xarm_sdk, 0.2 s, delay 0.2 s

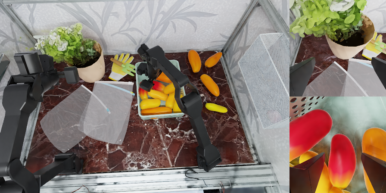R 427 -86 56, 5 -4 -100, 84 -54 6, 56. L 353 312 285, 76 2 -65, 3 -100 1, 86. Camera -40 -22 834, 43 -1 -90, -4 -100 0
right.set_servo_cartesian([427.5, -85.6, 56.0, 176.5, 0.5, 57.5])
right.set_gripper_position(555)
left.set_servo_cartesian([353.0, 311.7, 284.9, 179.1, -49.6, 2.7])
left.set_gripper_position(850)

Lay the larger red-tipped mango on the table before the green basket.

right.set_servo_cartesian([429.5, -85.9, 24.5, 177.1, 1.7, 57.6])
right.set_gripper_position(508)
left.set_servo_cartesian([353.0, 311.7, 285.1, 179.0, -49.7, 2.7])
